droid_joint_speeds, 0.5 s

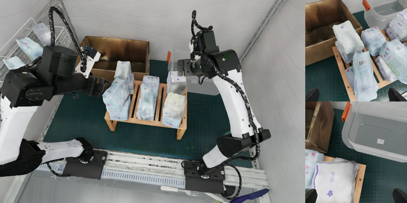R joints 26 91 117 -77 9 11, 343 -155 367, 63 14 -77, 21 -98 -1, 92. L joints -34 62 103 -81 -7 -8, 197 190 414, 69 -33 -64, -40 -91 3, 88. Camera -167 -34 879, 53 3 -85, 11 -99 3

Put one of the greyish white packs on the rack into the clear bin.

[0.20, 0.29, 0.42, -0.28, 0.07, 0.16, 0.00, -0.65, 0.11, 0.07, -0.19, -0.43, -0.49, 0.06]
